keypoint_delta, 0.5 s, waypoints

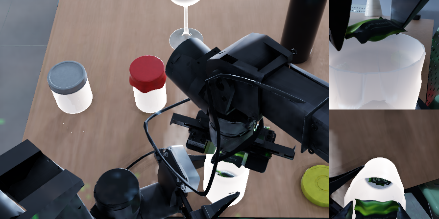R 69 580 332, 7 98 20, 93 1 -38, 44. L 60 654 331, 92 4 39, 39 1 -92, 71. Camera 705, -4 81 59, 100 5 0

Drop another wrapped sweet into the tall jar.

R500500500487500505513500495 L500500500484500537516500462
